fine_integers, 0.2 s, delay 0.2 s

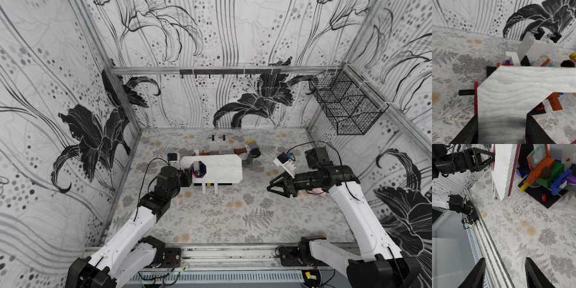R 192 -155 261, 14 82 -56, 72 -47 -51, 47. L 306 194 195, 84 -26 -47, -14 -95 27, 46. Camera -129 58 895, 64 0 -77, -1 -100 -1
19228,-15501,26051,-20810,-7987,-6053,4719,30614,19375,19481,24567,163,14050,4607

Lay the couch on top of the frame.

19228,-15501,26051,-20810,-7987,-6053,4708,31203,12349,21268,22138,-2421,15933,125
